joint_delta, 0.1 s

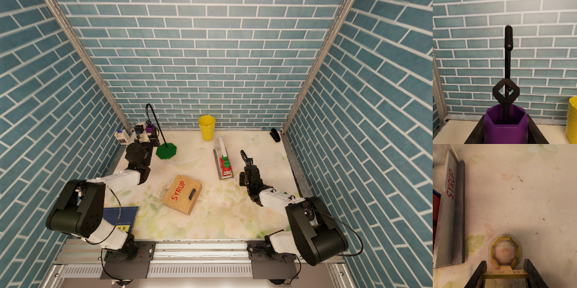R joints 18 83 27 13 14 12, 346 -236 55, 76 0 -65, 0 -100 0, 43. L joints -8 95 46 58 -11 1, 484 265 273, 99 5 15, 5 -100 0, 40. Camera -58 -60 801, 64 -1 -77, -1 -100 1

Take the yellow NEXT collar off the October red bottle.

R500502502498506500498 L500500500500500500495
